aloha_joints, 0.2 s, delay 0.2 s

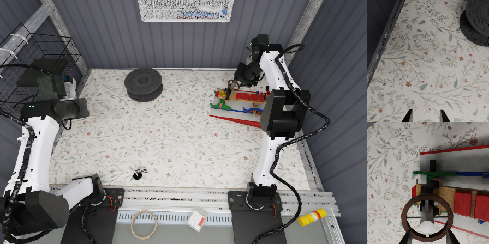R joints -1 116 112 -65 -16 22, 471 -265 173, 35 27 -90, -28 -89 -37, 35. L joints 12 57 61 -54 0 -1, 266 360 226, 63 14 -76, 21 -98 0, 28. Camera -189 -47 818, 56 3 -83, 3 -100 -1
[0.202, 1.002, 1.070, -0.944, -0.002, -0.010, 0.30, -0.009, 2.027, 1.961, -1.137, -0.277, 0.389, 0.38]

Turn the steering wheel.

[0.202, 1.002, 1.070, -0.944, -0.002, -0.010, 0.31, -0.001, 2.027, 1.927, -1.081, -0.277, 0.388, 0.38]
